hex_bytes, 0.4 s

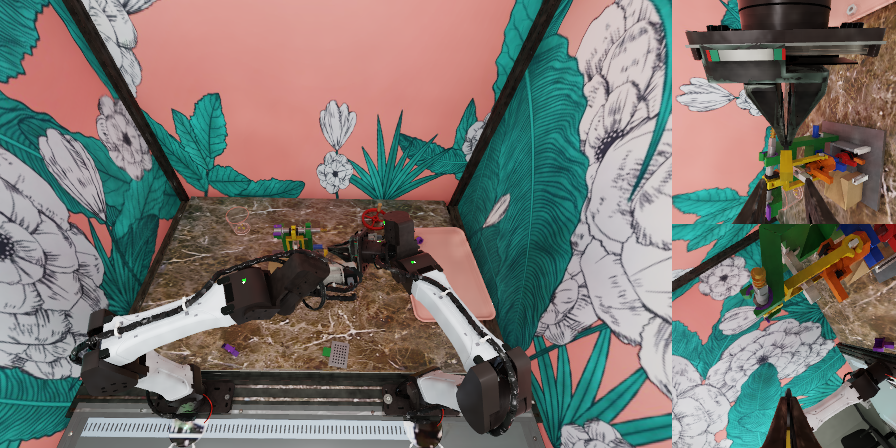R 2 615 416, -92 29 28, 10 83 -55, 4. L -28 588 371, 33 49 81, 10 83 -55, 29. Camera 910, 1 78 63, 100 -2 0

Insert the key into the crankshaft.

800800800800800800FFF8067FE84B800800800B17
